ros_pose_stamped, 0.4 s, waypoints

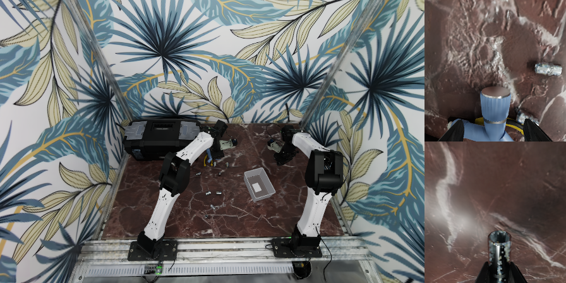R 400 -327 47, -1 0 -100, 49 -87 0, 15. L 458 16 71, 23 -18 -96, -96 -20 -19, 57. Camera -91 64 896, 61 -2 -79, -2 -100 1
right_pose: {position: {x: 0.3998, y: -0.3275, z: 0.0474}, orientation: {x: -0.967, y: -0.256, z: 0.004, w: 0.000}}
right_gripper: {position: 0.0155}
left_pose: {position: {x: 0.4577, y: 0.0161, z: 0.0713}, orientation: {x: -0.759, y: 0.634, z: -0.148, w: 0.002}}
left_gripper: {position: 0.0567}

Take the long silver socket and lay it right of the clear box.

right_pose: {position: {x: 0.3998, y: -0.3275, z: 0.0474}, orientation: {x: -0.967, y: -0.256, z: 0.002, w: -0.002}}
right_gripper: {position: 0.0000}
left_pose: {position: {x: 0.4560, y: 0.0202, z: 0.0585}, orientation: {x: -0.763, y: 0.633, z: -0.129, w: 0.001}}
left_gripper: {position: 0.0573}
